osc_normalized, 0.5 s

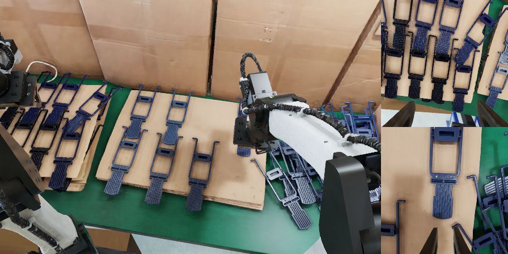R 338 -116 94, 36 3 -93, 3 -100 -2, 19. L 261 422 230, 32 7 -94, 23 -97 1, 76. Camera -111 -32 728, 59 10 -80, 16 -99 0

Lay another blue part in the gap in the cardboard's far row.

[-0.335, -0.288, 0.040, 0.028, -0.130, 0.499, 0.61, 0.000, 0.000, 0.000, 0.000, 0.000, 0.000, -0.63]
